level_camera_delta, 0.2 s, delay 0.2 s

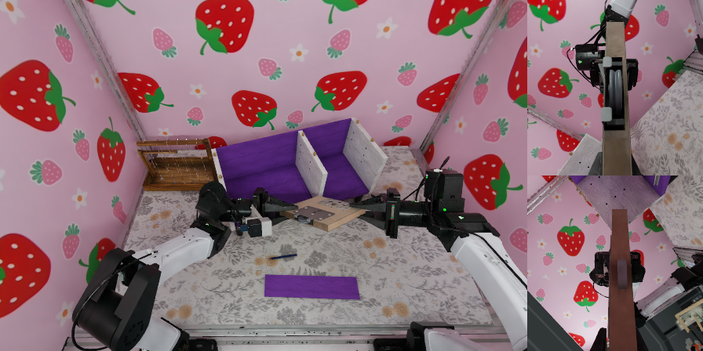R 198 547 347, -97 16 20, 1 79 -61, 15. L 52 546 345, 99 -8 -10, 0 79 -61, 15. Camera 836, -2 77 64, 100 3 0

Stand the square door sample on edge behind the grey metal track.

R520509496496501497539 L499486499507499497485
